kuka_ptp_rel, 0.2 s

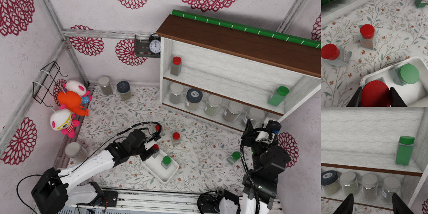R joints -25 37 57 -25 -15 0, 249 -371 398, 98 -17 -7, -17 -98 0, 54. L joints -44 74 45 -16 12 10, 231 32 141, 36 -63 -69, -86 -50 0, 41. Camera -91 -3 982, 57 2 -82, 5 -100 1

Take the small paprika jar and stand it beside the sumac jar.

R: PTP_REL {A1 1.72, A2 -3.35, A3 -1.06, A4 -2.80, A5 -3.75, A6 -0.37}
R: GRIP(53.8)
L: PTP_REL {A1 0.17, A2 -0.16, A3 3.46, A4 -3.70, A5 0.44, A6 0.08}
L: GRIP(27.7)
